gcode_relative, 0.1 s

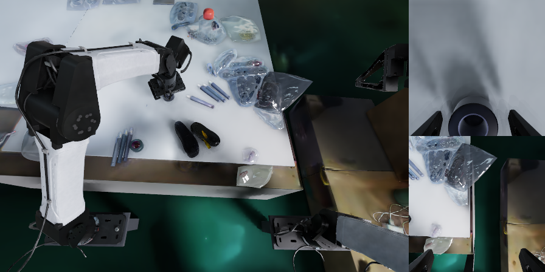R 270 -352 315, 47 1 -88, 0 -100 -1, 95. L 481 140 26, 37 19 -91, 45 -89 0, 72. Camera 33 -5 548, 44 -1 -90, 2 -100 2

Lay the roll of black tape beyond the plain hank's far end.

T2 G91 G1 X0.0 Y0.0 Z0.0 A0.0 B0.0 C0.0 S72.8
